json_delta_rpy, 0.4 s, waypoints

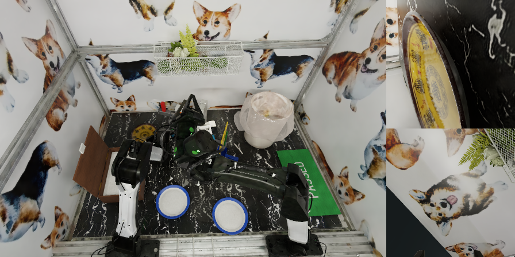R 339 74 462, 97 -10 21, 23 59 -77, 35. L 512 294 24, 71 51 -49, -40 -28 -87, 27. Camera -128 69 894, 63 -1 -77, -3 -100 -1

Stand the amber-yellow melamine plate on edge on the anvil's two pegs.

{"right": {"position": {"x": 0.2, "y": 0.0, "z": -0.1}}, "left": {"position": {"x": 1.5, "y": -0.8, "z": 1.4}, "rotation": {"roll": 0.5, "pitch": -0.2, "yaw": -0.6}, "grip": 0.00}}
